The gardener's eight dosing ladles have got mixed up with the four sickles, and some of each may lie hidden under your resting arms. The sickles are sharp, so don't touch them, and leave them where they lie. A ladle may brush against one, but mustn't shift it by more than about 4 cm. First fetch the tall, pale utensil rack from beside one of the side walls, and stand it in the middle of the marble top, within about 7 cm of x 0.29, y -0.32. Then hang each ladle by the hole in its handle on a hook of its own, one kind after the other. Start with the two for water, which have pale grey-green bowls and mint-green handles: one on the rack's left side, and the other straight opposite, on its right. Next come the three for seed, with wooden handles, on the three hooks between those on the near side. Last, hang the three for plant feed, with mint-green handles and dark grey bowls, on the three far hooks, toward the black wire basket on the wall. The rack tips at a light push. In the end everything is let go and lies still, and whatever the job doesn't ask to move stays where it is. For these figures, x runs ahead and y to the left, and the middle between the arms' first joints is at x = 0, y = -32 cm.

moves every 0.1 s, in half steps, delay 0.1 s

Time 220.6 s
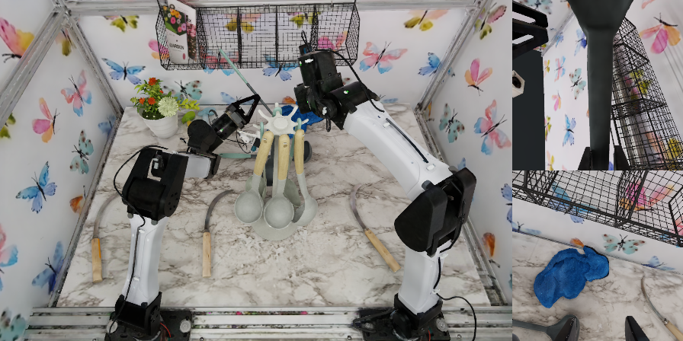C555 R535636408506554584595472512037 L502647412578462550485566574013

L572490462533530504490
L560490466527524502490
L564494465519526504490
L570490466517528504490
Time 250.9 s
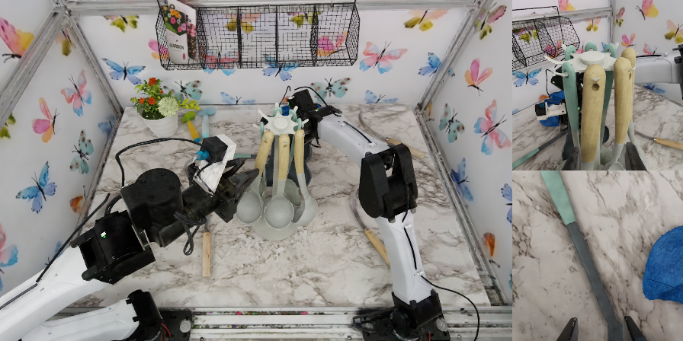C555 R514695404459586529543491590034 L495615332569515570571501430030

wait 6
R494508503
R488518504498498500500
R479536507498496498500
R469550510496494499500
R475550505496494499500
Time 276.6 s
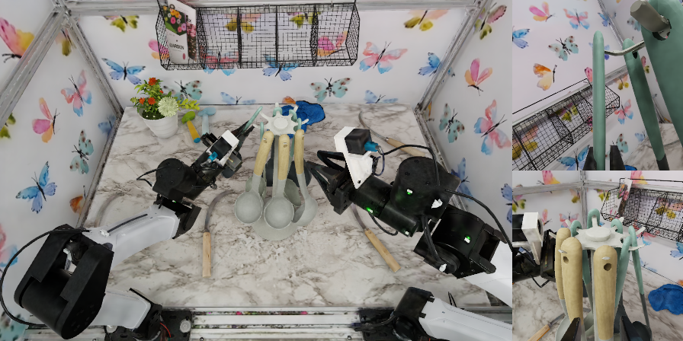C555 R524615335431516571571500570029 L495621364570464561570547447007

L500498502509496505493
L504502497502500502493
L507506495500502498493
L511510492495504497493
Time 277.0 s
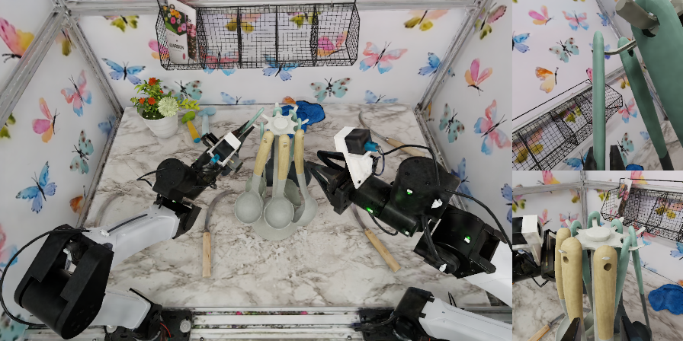C555 R524615335431516571571500570029 L496621364571464561570550448007

L511512492491506493493
L507514495491504493493
L505518495486504490493
L505520495484506488493
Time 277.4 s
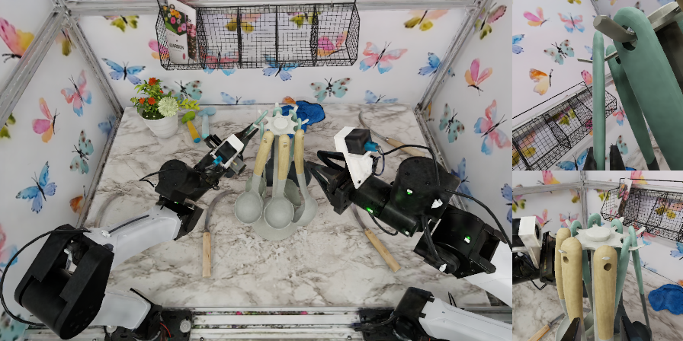C555 R524615335431516571571500570029 L498622362572464559569547445007

L504518497482506488493
L504518497485506490493
L502516500489504491493
L500514500491502493493
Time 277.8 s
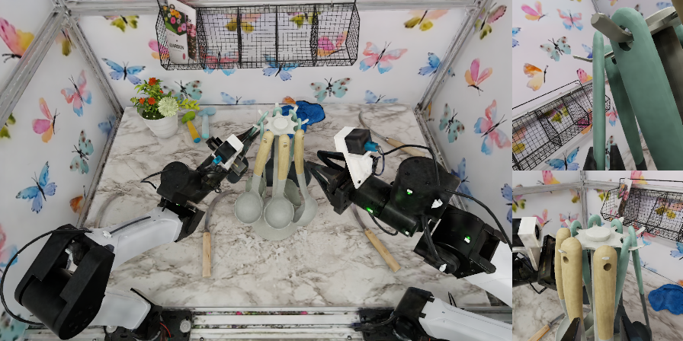C555 R524615335431516571571500570029 L499623362572465559569542441007

L498514502493500495493
L498514502494500497493
L498512502
L498512502
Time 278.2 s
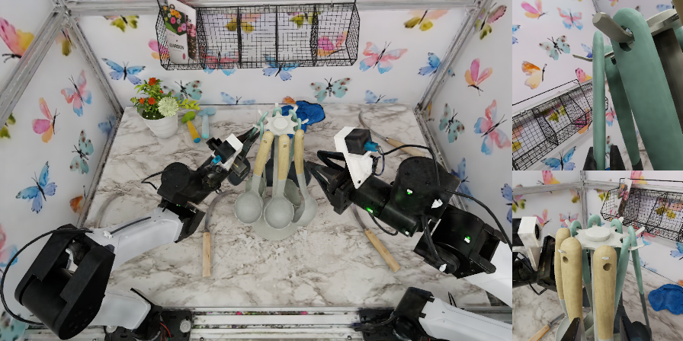C555 R524615335431516571571500570029 L499623361572464559569540440007

L498510502
L498508502
L498504502
L500504502
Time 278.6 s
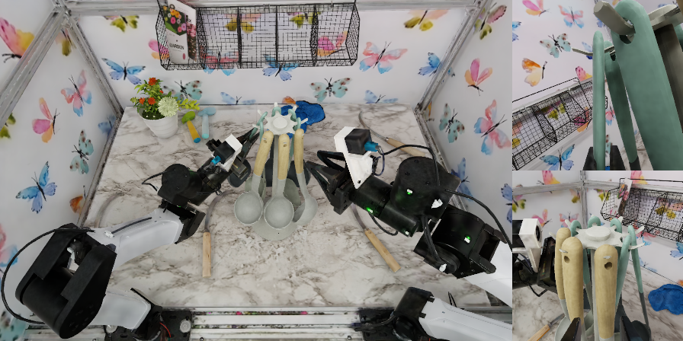C555 R524615335431516571571500570029 L499624362572465560570539439007

L500504502
L500504502
L500504502
L500504502
L500504502
L500504500
L502504500
L502504500
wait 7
R519504509498500500525 L500502502500500500516
R537508517498502498525 L500504502500500500516
R555522535493504495514 L502504500500500500513
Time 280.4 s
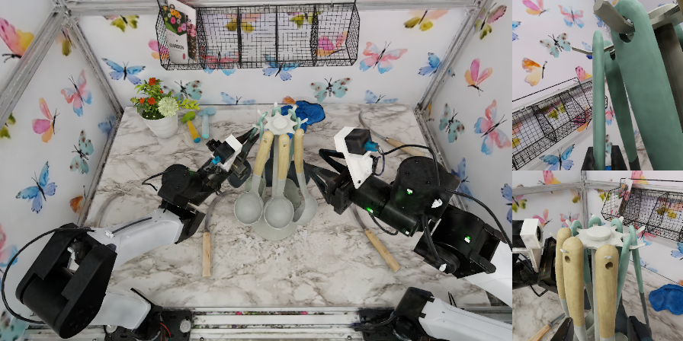C555 R525615337432516571572501569054 L499625362572466560569538439022

R560532540491504493500 L503494495
R547538532491500491500 L503488492
R527550537488500489500 L494490487
R515560548484500488500 L486492484
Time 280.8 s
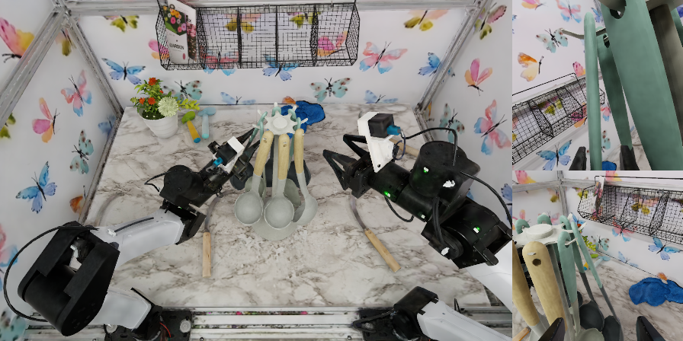C555 R536616345438518576577501563054 L499628361573468561568538438022

R511568563482502486500 L477490479506498497500
R507560552484502488500 L477474481509498495500
R505548550488502489500 L472472470511500494500
R503536550493502493500 L465476464511500494500
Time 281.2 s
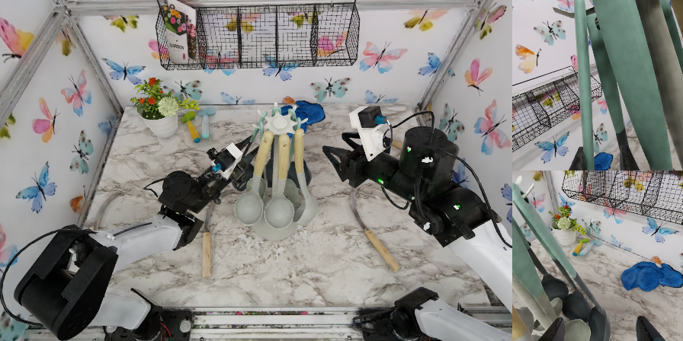C555 R537627355441530575579502561054 L497631359573470562569537438022

R505540566493504491500 L456480458511500494500
R505532554495504493500 L467470464513500492500
R503530554495504495500 L465466468513498492500
R501528554497502494500 L460468471511494492500
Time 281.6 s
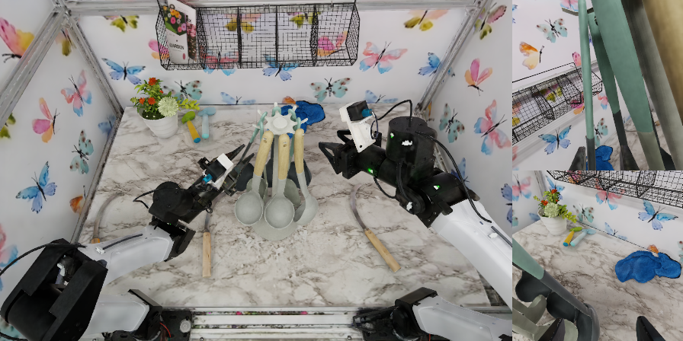C555 R538634364445537575581502558054 L492633355572470563569538439022

R501534570495504495500 L451474468509490493500
R501532554495504495500 L460472475509492495500
R499534553495502495500 L460480491507490495500
R497532555497502494500 L454490506504486497500
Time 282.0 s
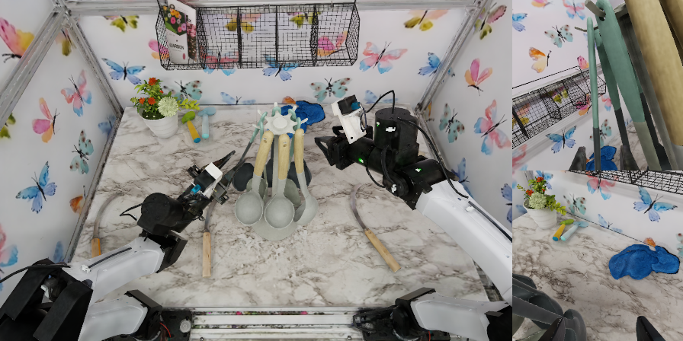C555 R537641373448542574582503557054 L487632351569468564572538442022

R497540571497504494500 L447498511502482500500
R501536554497504494500 L458488506506486497500
R501540552495504495500 L464482503506488497500
R500536557497504494500 L468484502506490497500
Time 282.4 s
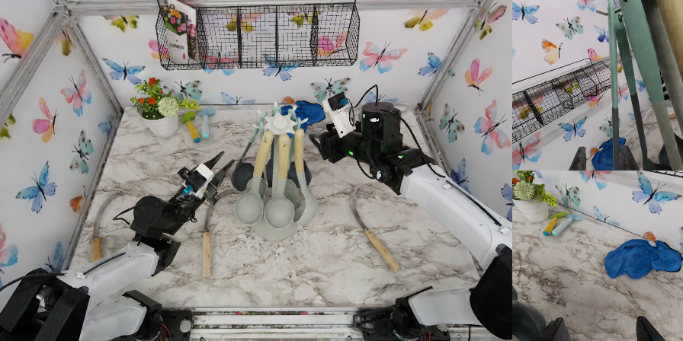C555 R536648380450547573583503556054 L482634353566470569575538445022

R497544569497506494500 L462486503506488497500
R501542554495506495500 L470484502506490497500
R501546550495506495500 L482482500506494497500
R499544555497506494500 L490478497508496497500
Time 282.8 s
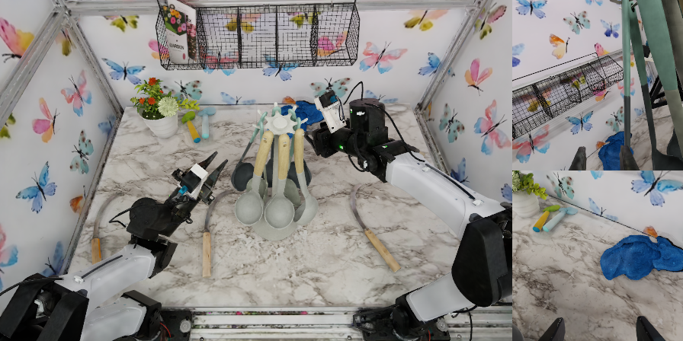C555 R534655389452551571584503555054 L478635353563470572577537448022

R495552567495506493500 L490476497508496497500
R499548551495504495500 L490476497508496497500
R498552547495504493500 L490476497508496497500
R497554549495504495500 L490480497508496497500
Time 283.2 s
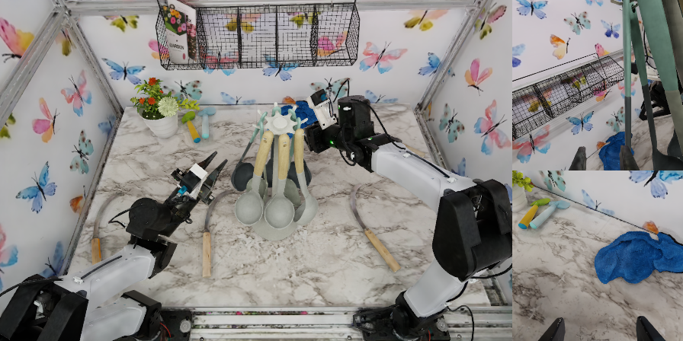C555 R532664398454554570584503553054 L478634353563469571577538449022

R492560562495506495500 L494486501
R496554547495504495500 L496490501
R495560541493504493500 L498490500
R494558543495504495500 L500490500
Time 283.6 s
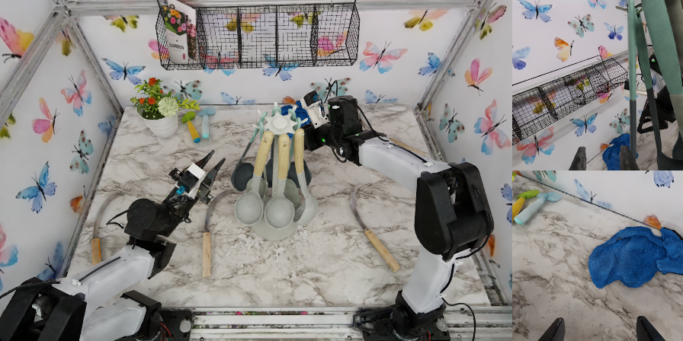C555 R530672404456557569585502552054 L477633353562468572578538450022

R489568554495506495500 L500492500
R495562539493504495500 L500494500
R495566537493504495500 L500496500
R490564542495504495500
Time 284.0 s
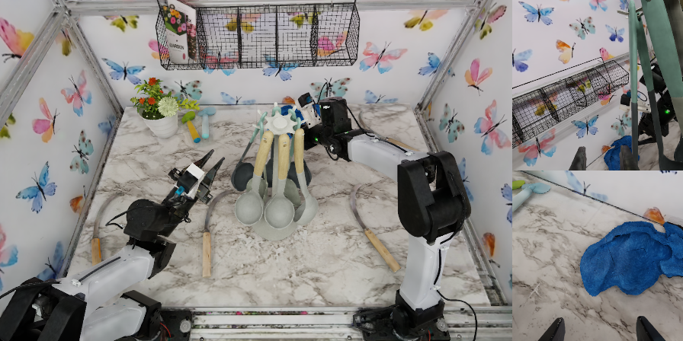C555 R528681411458560568586502551054 L477633353561467572578538451022

R485570551495504495500
R489564536493502495500
R486562528493502495500
R486550528495502497500
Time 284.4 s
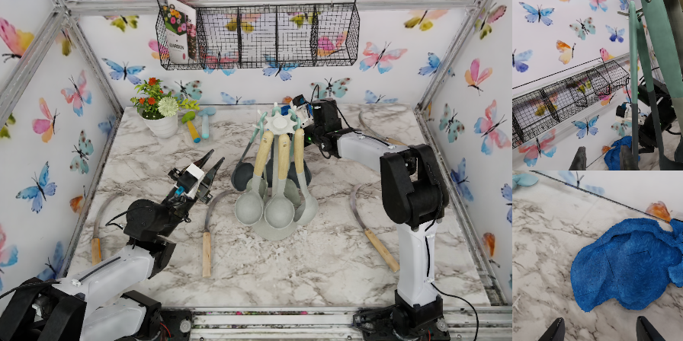C555 R526689419460561568587501550054 L477633353561467572578538451022

R482544531
R485548524494502497500
R492544515494502497500
R493538511494502497500
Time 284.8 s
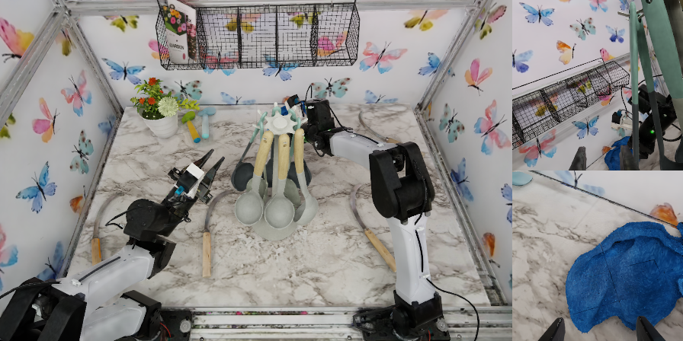C555 R523692424460560569587500550054 L477632353561467572578538451022

R495536507492502497500
R493536507492502497500
R493540505492502497500
R494544503490502497500
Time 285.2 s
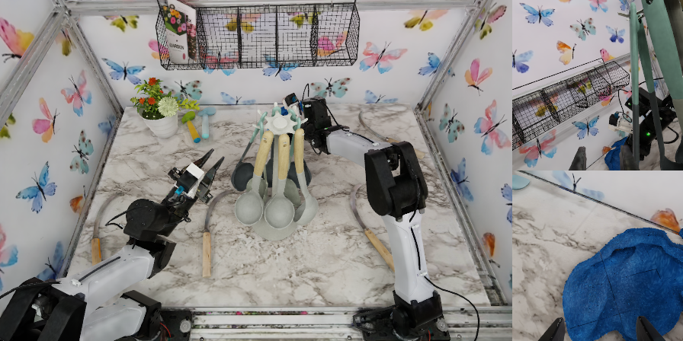C555 R521693427460560569587500550054 L477632353561466572578538451022

R496546503490502497500
R496542501490502497500
R499538496490502497500
R501534494490502497500
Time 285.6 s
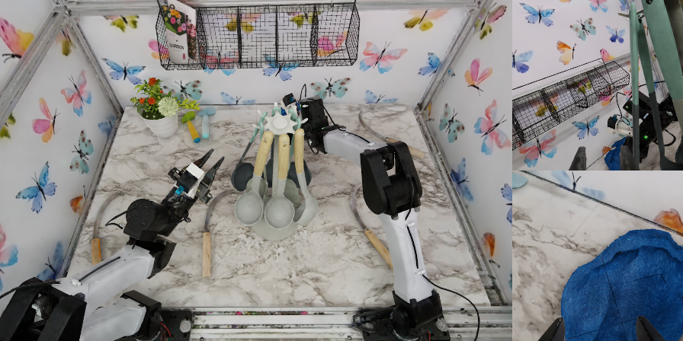C555 R520695428460560569586500550054 L477632353561466572578538451022

R503532492490502497500
R503532492492502497500
R503534492492502497500
R505534491490502497500
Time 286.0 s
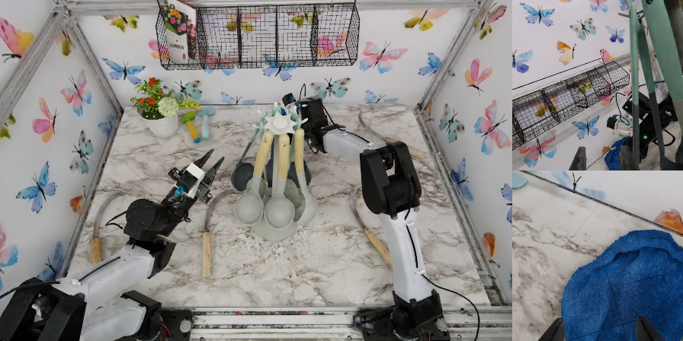C555 R520695428460560569587500550054 L477632353561466572578538451022

R503532492492502497500
R503522494494502497500
R501508496
hold
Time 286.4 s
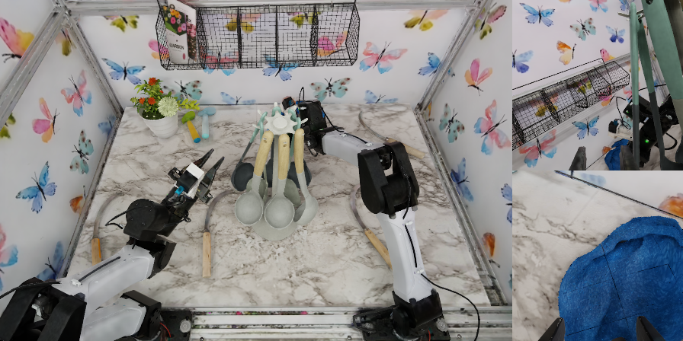C555 R520699427461563567587501549054 L477632353561466572578538451022

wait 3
R501500508
R500504516502502498500
R500510526501504494500
R502520532501504492500
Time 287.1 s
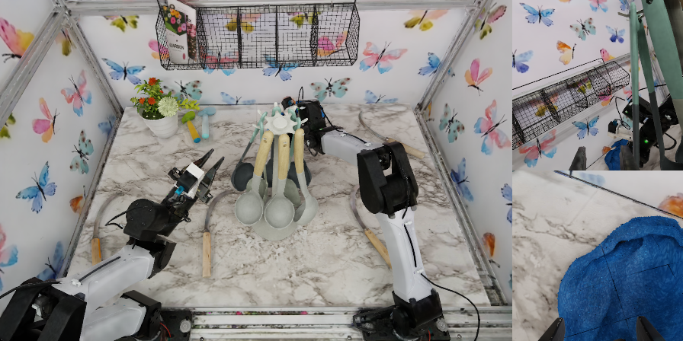C555 R520699430463563568588499548054 L477632353561467572578538451022

R504530528501504490500
R503538522500504488500
R504536514501502490500
R501530510501500492500
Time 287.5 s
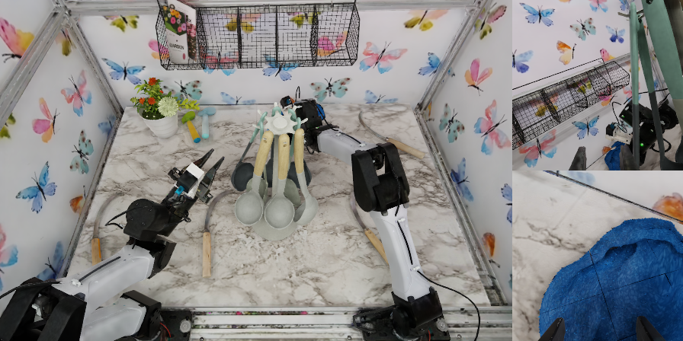C555 R521705433467565569589497546054 L477632353561467572578538451022

R501520506
R499512508
R499510508
R499512506
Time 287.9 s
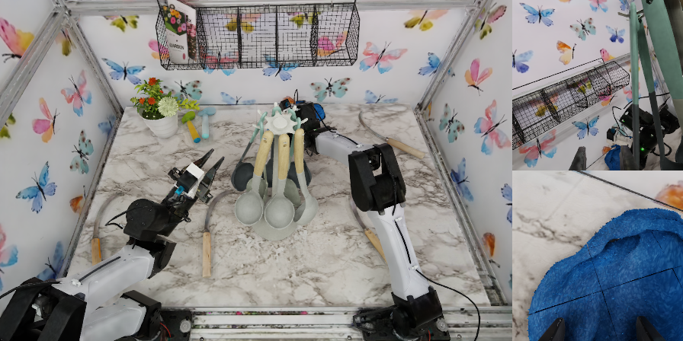C555 R521706433468565569589496546054 L477632353561467572578538451022

R499512506
R499512504
R504512501504494497500
R508512497502492498500
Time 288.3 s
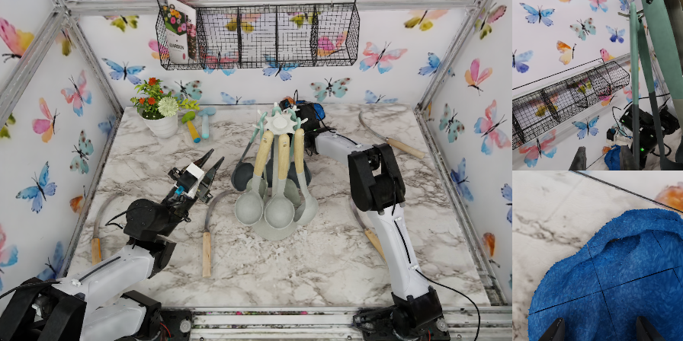C555 R521706434468565569589495546054 L477632353561467572578538451022

R515512490502484498500
R524514485502480498500
R525512476500474498500
R530510472495474497500
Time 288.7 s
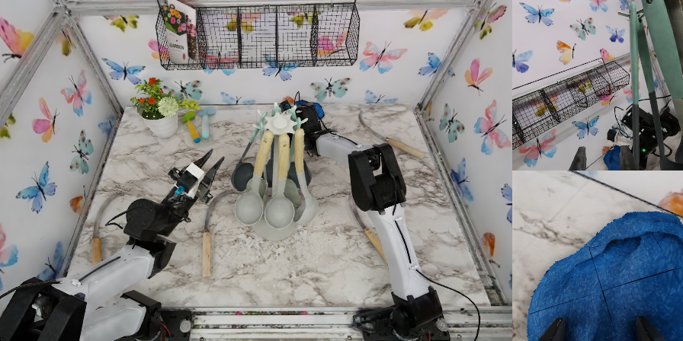C555 R521706433463562569586494551054 L477632353561467572578538451022

R530512472494478497500
R528512472491482495500
R527512472491482495500
R528512472491484495500
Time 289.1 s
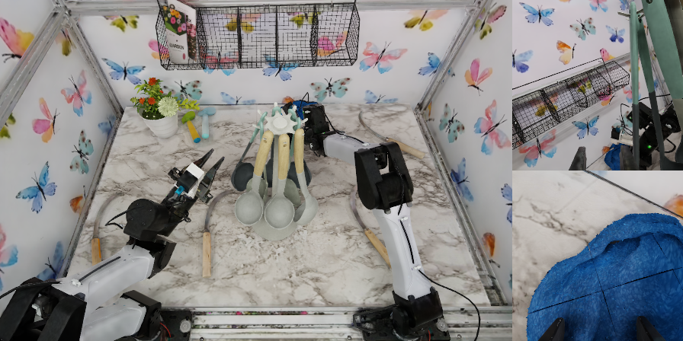C555 R523706432457561566581494558054 L477632353561467572578538451022

R530512470491482495500
R527512472491486495500
R521512477491490495500
R517512479491494495500
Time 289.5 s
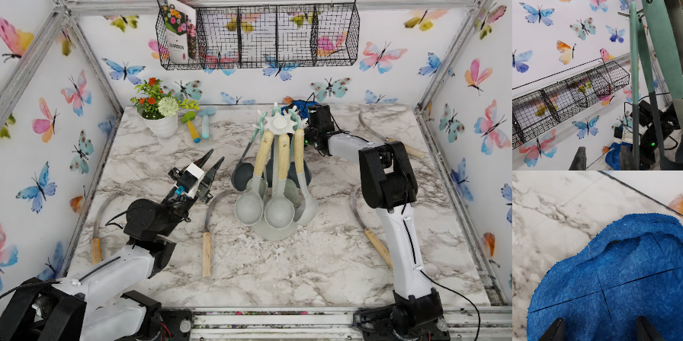C555 R525706431453561564577493563054 L477632353561467572578538451022

R515510480492496497500
R515510480492496497500
R515510480492498497500
R514510482492498497500
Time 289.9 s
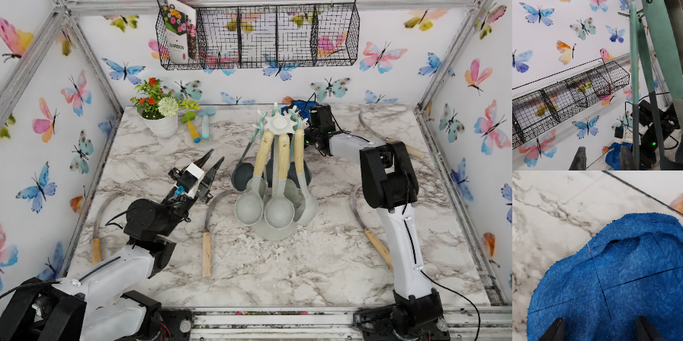C555 R526706430453562563576494564054 L477632353561467572578538451022

R510510486492500497500
R507510491494500499500
R503510494
R501510496
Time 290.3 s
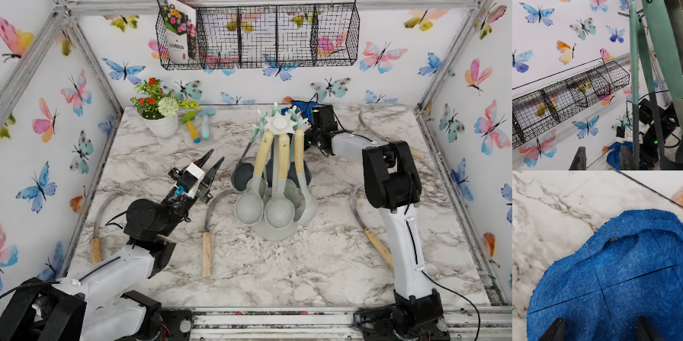C555 R527707429453563561576494565054 L477632353561467572578538451022

R501508496
R500506498
R500506498
R500506500
R500504500
R500504500
R500504500
R500504500
R500504500
R500504500
R500504500
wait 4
R507504495500494498500
R515506490500488498500
R528506482500478500500
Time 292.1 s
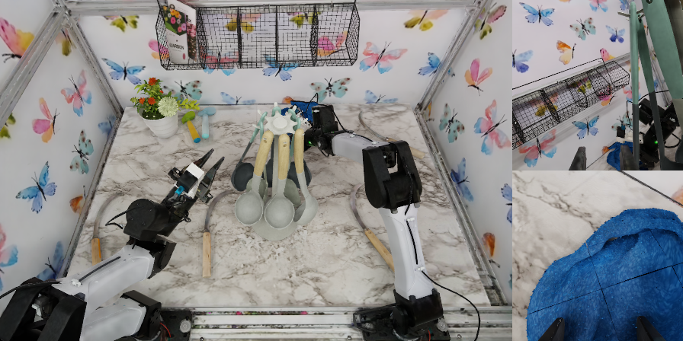C555 R527707428451563560574494567054 L477632353561467572578538451022

R539506477498472500500
R551506471498466498500
R556508466497462496500
R559508462497458496500
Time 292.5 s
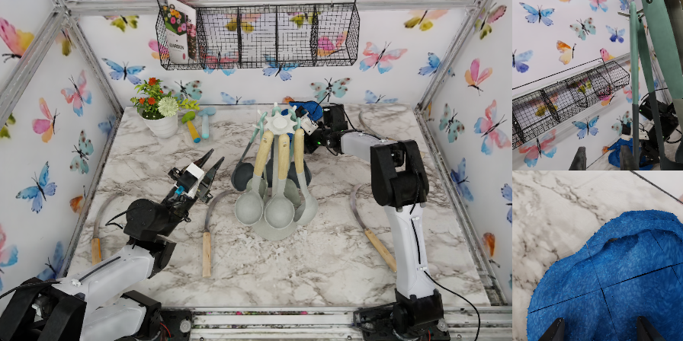C555 R533707426442562553565495576054 L477632353561467572578538451022

R559508460497458496500
R555508460497458496500
R549508463497462494500
R538508471497466496500
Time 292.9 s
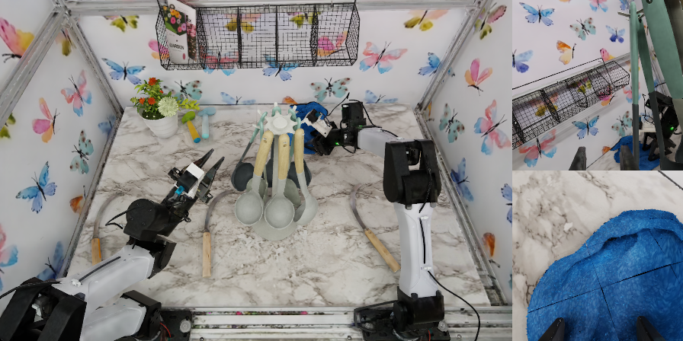C555 R544706422434563541549495587054 L477632353561467572578538451022

R525508476500470498500
R516508484502472500500
R512508486502476500500
R513508488502480502500
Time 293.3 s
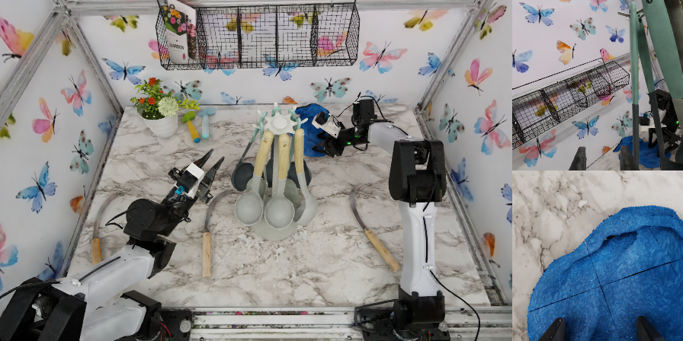C555 R548706419431564533540496592054 L477632353561467572578538451022

R509508493502484502500
R511508494502486502500
R512508496502486502500
R514508496504486501500
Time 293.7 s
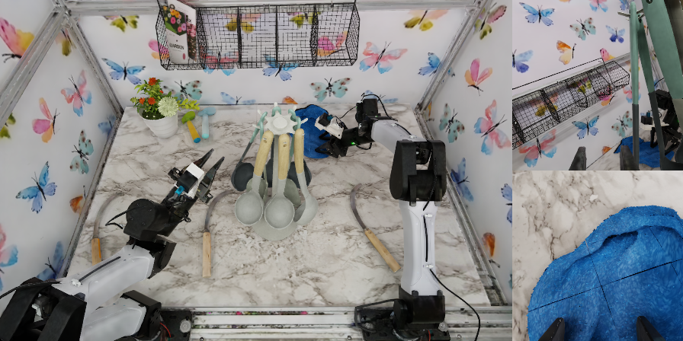C555 R549707418428563528533496594054 L477632353561467572578538451022

R512506498504490499500
R508506501504494499500
R503508504
R501506506
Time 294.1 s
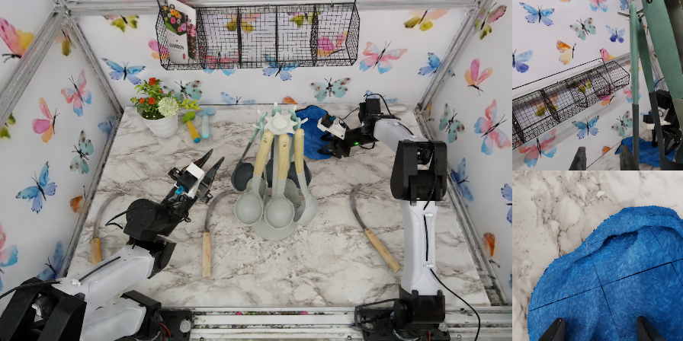C555 R551707417427564526531496595054 L477632353561467572578538451022

R501506506
R501506508
R501506508
R501506506
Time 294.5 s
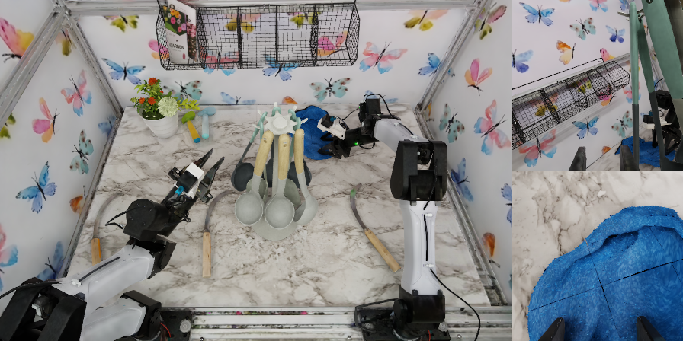C555 R551707417427563526530496595054 L477632353561467572578538451022

R501506506
R501506506
R501504506
R501504506
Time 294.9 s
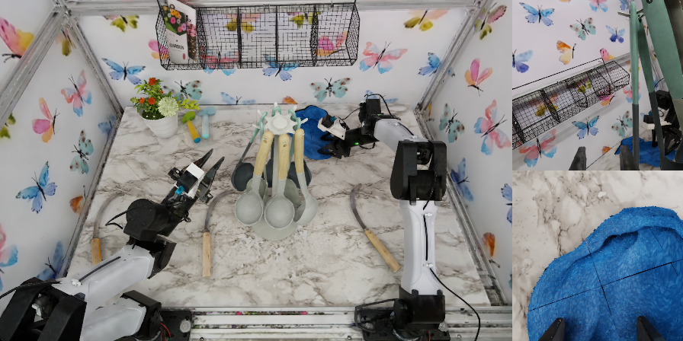C555 R551707417426562526530495595054 L477632353561467572578538451022

R501504504
R501504504
R502504502
R502504502
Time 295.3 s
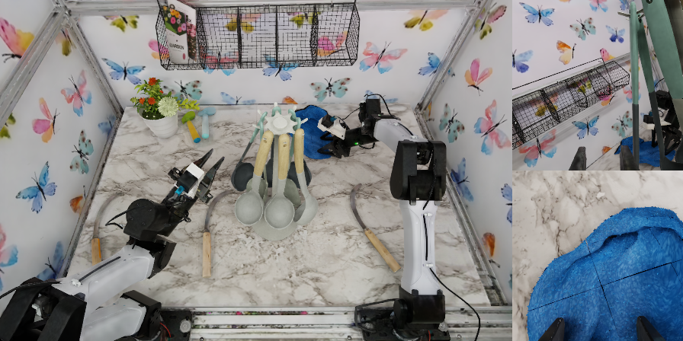C555 R551707418426562526530495595054 L477632353561467572578538451022

R502504500
hold
R502494500
R502486500
R502474500498502500500
R500464500498506500500
R498464502498520500500
R496466503498536500500
R499466504498548500500
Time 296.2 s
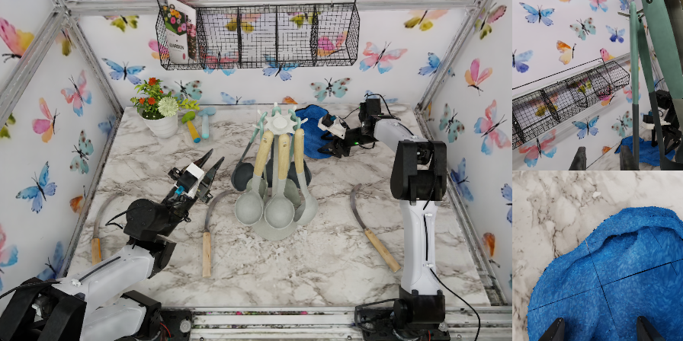C555 R551707418428563530535495593054 L477632353561467572578538451022

R497464508498556500500
R494464515498558502500
R494464517499560504500
R496464517499560506500
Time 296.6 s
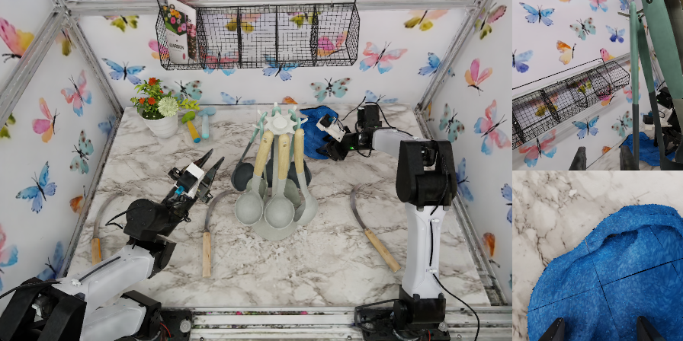C555 R550707418439565546557496582054 L477632353561467572578538451022

R498464516499560506500
R500474514501550506500
R501486510501540506500
R503492504501526506500
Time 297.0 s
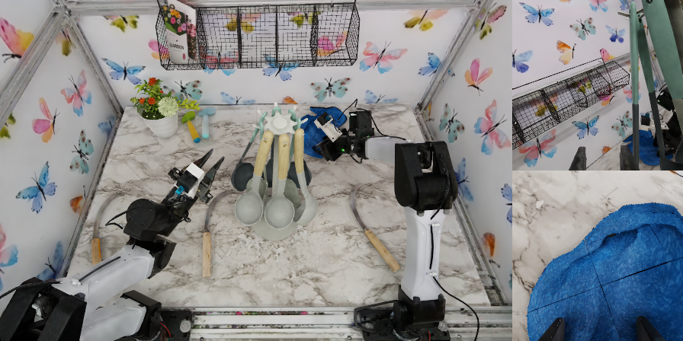C555 R549707420452564560575496565054 L477632353561467572578538451022

R504498499499516504500
R505500493497510505500
R505506491494506503500
R503506490494504503500
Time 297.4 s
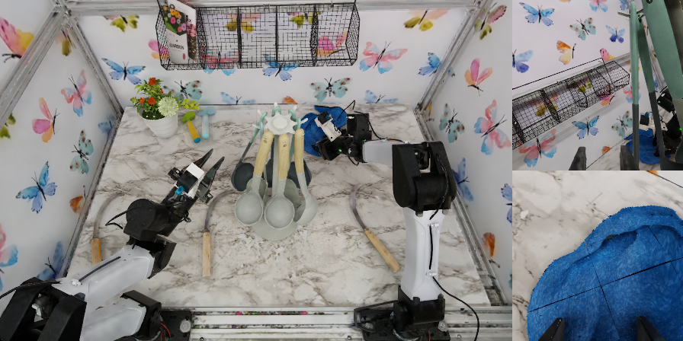C555 R550707421453563562578496562054 L477632353561467572578538451022

R500506488494504503500
R508506487494500503500
R516506488494496501500
R528506486494488501500
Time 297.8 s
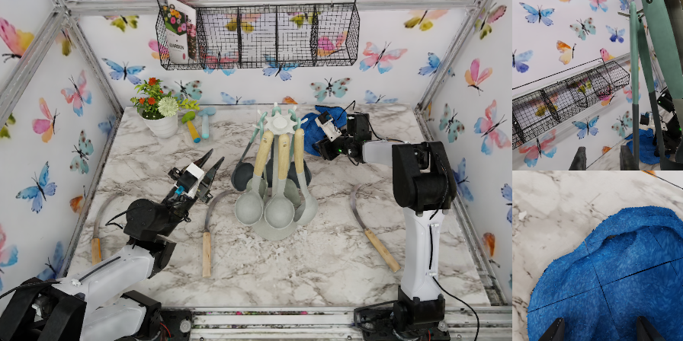C555 R550707421453562563578496562054 L477632353561467572578538451022

R541506486492482501500
R557504486492476501500
R563504485492472501500
R560506480492468501500
